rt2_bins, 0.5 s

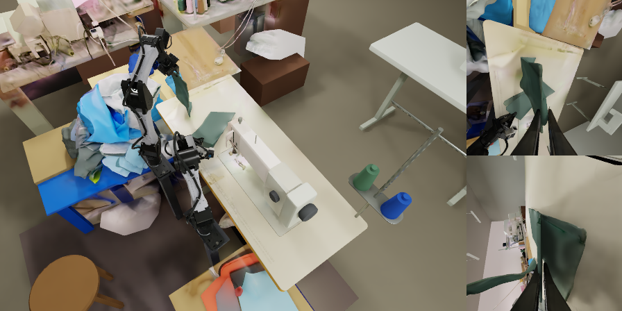R 254 167 40, 85 38 -36, -32 -16 -93, 3. L 304 420 279, 41 4 -91, 91 9 41, 10. Camera -165 -623 1197, 35 44 -83, 78 -62 0

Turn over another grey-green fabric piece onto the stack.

0 128 128 128 128 128 128 255 129 127 140 129 121 128 255
